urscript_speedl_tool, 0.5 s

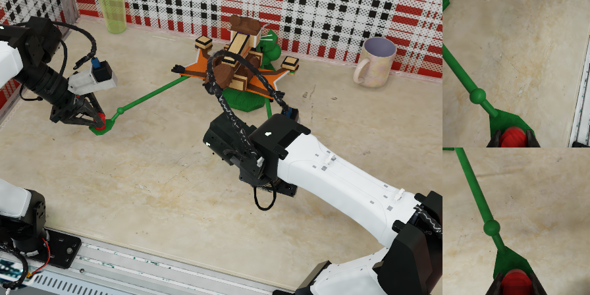R 114 750 563, 29 79 54, 91 -6 -40, 24. L -249 751 700, 64 77 -1, 9 -9 -99, 24. Camera 952, 0 77 64, 100 0 0

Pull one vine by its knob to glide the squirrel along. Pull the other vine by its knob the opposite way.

speedl(in_tool([0.008, 0.020, 0.008, -0.07, 0.02, 0.06]), a=5) # right
rq_move(201) # right
speedl(in_tool([-0.010, -0.017, -0.009, 0.07, 0.00, -0.07]), a=5) # left
rq_move(200) # left
